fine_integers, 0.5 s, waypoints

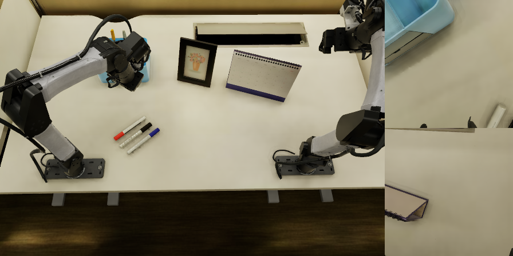R 277 -444 299, 46 -1 -89, 2 -100 2, 92. L 265 207 136, 31 2 -95, -49 -85 -18, 30. Camera -303 12 972, 42 -2 -91, -2 -100 1
27676,-44419,29857,30413,366,7362,9180,26546,20656,13616,-28922,8104,-4504,2953

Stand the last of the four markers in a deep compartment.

27676,-44407,29860,30407,395,7382,9180,21004,16340,13012,-27760,12538,2309,2992
